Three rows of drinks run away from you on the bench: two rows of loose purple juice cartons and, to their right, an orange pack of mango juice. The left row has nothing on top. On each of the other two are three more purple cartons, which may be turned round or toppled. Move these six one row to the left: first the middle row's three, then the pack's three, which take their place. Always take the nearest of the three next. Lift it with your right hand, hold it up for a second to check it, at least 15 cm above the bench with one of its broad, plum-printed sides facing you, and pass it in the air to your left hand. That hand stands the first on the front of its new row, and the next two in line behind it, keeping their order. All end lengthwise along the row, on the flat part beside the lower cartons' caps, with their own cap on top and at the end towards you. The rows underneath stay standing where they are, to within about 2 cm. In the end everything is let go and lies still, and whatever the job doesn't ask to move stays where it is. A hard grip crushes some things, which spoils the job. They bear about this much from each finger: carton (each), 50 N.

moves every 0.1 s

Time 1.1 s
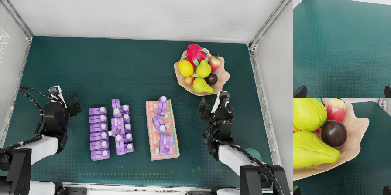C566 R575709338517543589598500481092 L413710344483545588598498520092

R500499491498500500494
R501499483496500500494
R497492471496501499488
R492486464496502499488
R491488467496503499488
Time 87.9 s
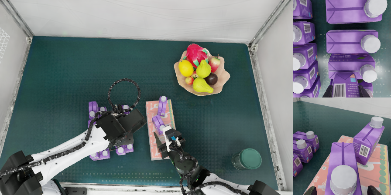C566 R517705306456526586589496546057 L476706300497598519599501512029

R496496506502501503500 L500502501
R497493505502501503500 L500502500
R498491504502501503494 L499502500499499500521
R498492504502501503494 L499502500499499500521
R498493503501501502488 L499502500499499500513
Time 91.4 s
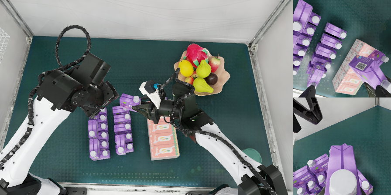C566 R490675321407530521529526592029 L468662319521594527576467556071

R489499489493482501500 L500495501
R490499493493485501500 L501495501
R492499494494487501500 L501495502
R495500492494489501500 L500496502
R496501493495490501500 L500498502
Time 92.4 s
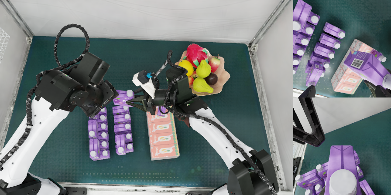C566 R485671324404528506515530594029 L468661319522594528575466557071

R499504492496494500500
R500505492496494500500
R500506492496495500500
R500506492496495500500
R500505492496495500500
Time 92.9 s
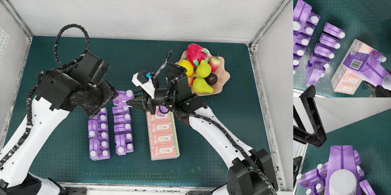C566 R484671323404528504513531594029 L468661319522594528575466557071

R500505493497496500500
R500503495498497500500
R500500498
R500500499
hold
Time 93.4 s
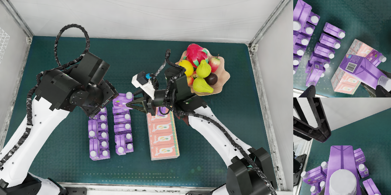C566 R484672322404528500510533594029 L468661319522594528575466557071

hold
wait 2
R500501503503504499506 L501500501
R500502505506507498500 L501501502499499500500
R501504507510512495500 L502503503498498500500
R502505507514517493500 L502504504498497500500
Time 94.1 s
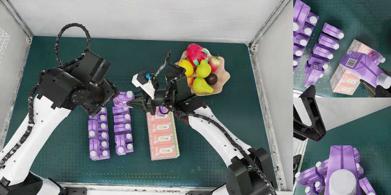C566 R485674324405531507516530594029 L469662320522594527574466557071

R503504504518520492500 L502506504497496500500
R502498502522521492500 L503506504497495500500
R502495503524523492500 L504507506496495500500
R504495506525524493500 L504508507496494500500
R505495507525524493500 L505510508495493500500
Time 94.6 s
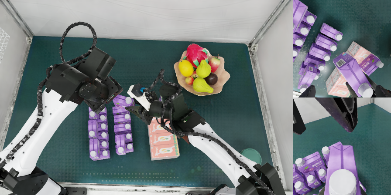C566 R485678321414540531537508592030 L471664324521594525571468562071

R507494509525525493500 L505512508494493500500
R507491509525525494500 L507514508495493500500
R508489508525525495500 L507516508496494500500
R508488506524523496500 L507516505497496500500
R507487506522521497500 L508516504
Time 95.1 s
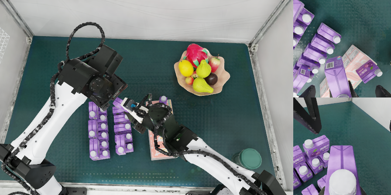C566 R484682320428542555553483583030 L473669328519595523566470569071

R508483507517517500500 L506513502
R507482506514513502500 L505516499
R506483504512510503500 L505516498
R505485501510508503500 L505514496
R504485501508506504500 L505511496
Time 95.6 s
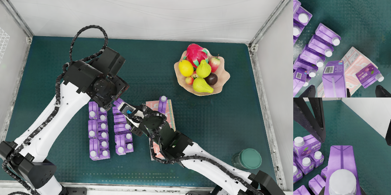C566 R484683320434540564558473577030 L475673329519596522565471570071

R504484502507506505500 L505510496
R505483503507506505500 L504510495
R505484502506505505500 L503508495499500501495
R504484502506505505500 L503507495499500501495
R503485501505504505500 L503508494499501501491
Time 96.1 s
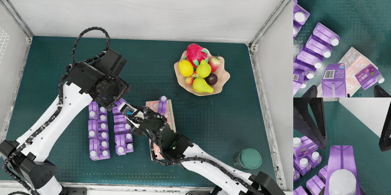C566 R485682320436538567560471574030 L476675329519596522565471570066

R502486502505503504500 L502509493498501502491
R501491502503502503500 L501507493498501502491
R501496502 L501505494499501501491
L501505494499501501491
R500502499 L501505494499500501491
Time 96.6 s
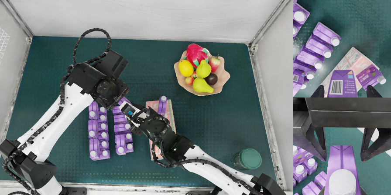C566 R485678321436533570563469572030 L476677329519596522565471570049

R500503499 L501504494499500501491
R500503499 L500502495499500501491
R500502499 L499500497500500501491
L498498498501500500491
L498499498500500501491
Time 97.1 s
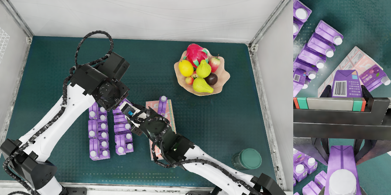C566 R486679320436533570563469572030 L476678327518596520566473570032

L499497499501500500491
L498496499501500500491
L498496499501500500491
L499496499501500500495
L499496499501500500495
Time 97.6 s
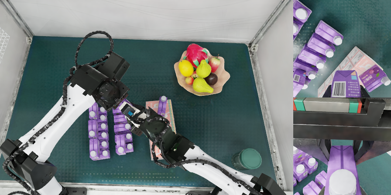C566 R485678320436533570563469572030 L476678327518596521566473570029

L499497499500500500495
L499498499500500500506
L499498500
R500502501 L499498500
R500502501
hold
L500498501
L501498501
L501498501
L501498501
L501498501
L501498501
hold
